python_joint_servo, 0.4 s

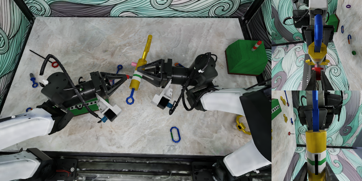R joints 23 99 37 70 -63 -91, 290 -22 213, 7 100 6, -12 -5 99, 28. L joints -30 79 23 54 36 99, 266 38 213, 40 -92 -1, 13 6 -99, 9. Camera -2 -18 698, 42 3 -91, 2 -100 -2
right.servo_j([0.396, 1.736, 0.638, 1.221, -1.100, -1.589])
right.gripper.move(0.028)
left.servo_j([-0.520, 1.377, 0.404, 0.950, 0.627, 1.727])
left.gripper.move(0.009)

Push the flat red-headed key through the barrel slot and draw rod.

right.servo_j([0.381, 1.778, 0.724, 1.142, -1.245, -1.619])
right.gripper.move(0.000)
left.servo_j([-0.509, 1.376, 0.404, 0.951, 0.581, 1.726])
left.gripper.move(0.000)
